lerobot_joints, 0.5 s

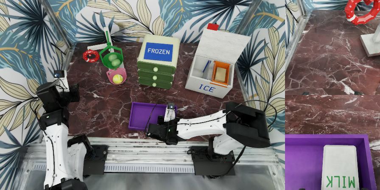R joints 78 89 37 -31 48 80, 170 -100 51, 73 -7 -68, -9 -100 0, 56. L joints 22 37 32 -24 14 8, 266 363 210, 87 8 -48, 8 -100 -2, 45. Camera -127 11 844, 48 3 -88, 1 -100 -2
{"right_j1.pos": 78.2, "right_j2.pos": 88.6, "right_j3.pos": 37.0, "right_j4.pos": -31.3, "right_j5.pos": 47.7, "right_j6.pos": 80.1, "right_grip.pos": 63, "left_j1.pos": 21.8, "left_j2.pos": 37.0, "left_j3.pos": 32.3, "left_j4.pos": -23.5, "left_j5.pos": 13.8, "left_j6.pos": 8.1, "left_grip.pos": 50}

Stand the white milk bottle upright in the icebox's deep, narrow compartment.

{"right_j1.pos": 77.5, "right_j2.pos": 90.8, "right_j3.pos": 34.8, "right_j4.pos": -25.8, "right_j5.pos": 45.9, "right_j6.pos": 79.5, "right_grip.pos": 63, "left_j1.pos": 21.8, "left_j2.pos": 37.0, "left_j3.pos": 32.3, "left_j4.pos": -23.5, "left_j5.pos": 13.8, "left_j6.pos": 8.1, "left_grip.pos": 51}
